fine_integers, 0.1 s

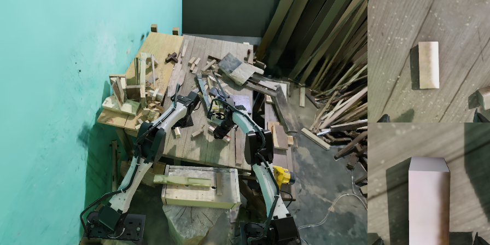R 538 -129 24, 10 24 -97, 84 -54 -4, 71. L 502 94 122, 21 15 -97, 35 -93 -7, 66. Camera -125 42 1076, 56 3 -83, 7 -100 1
53843,-12883,2401,-26044,-14206,-3033,7077,50220,9402,12164,-29612,-5188,-3505,6592

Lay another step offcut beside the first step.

53852,-12910,2395,-26061,-14194,-3015,7144,50221,9409,12188,-29610,-5187,-3507,6694
